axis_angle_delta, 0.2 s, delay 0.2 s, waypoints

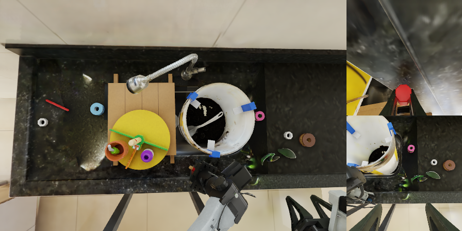R 268 -381 261, 57 0 -82, 0 -100 0, 69. L 300 -135 29, 12 23 -96, -89 46 0, 20. Camera 459 -10 692, 8 -7 -99, -1 -100 6

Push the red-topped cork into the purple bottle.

right position: 0.0 -0.1 0.0; rotation: -0.33 0.54 -0.77 0.5; gripper: 6.8
left position: 0.8 1.5 4.3; rotation: -0.90 -0.13 0.42 11.9; gripper: 0.0
